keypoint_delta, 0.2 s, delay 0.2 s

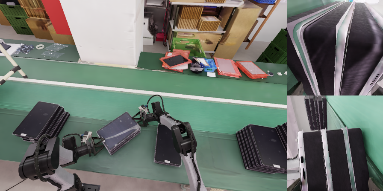R -34 830 481, -96 24 -13, 23 97 8, 90. L -232 834 320, 86 21 47, 17 -98 12, 92. Camera 890, 2 75 66, 100 -3 0

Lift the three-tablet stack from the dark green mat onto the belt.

R498496500501504496498495498 L500500501501495499499504498
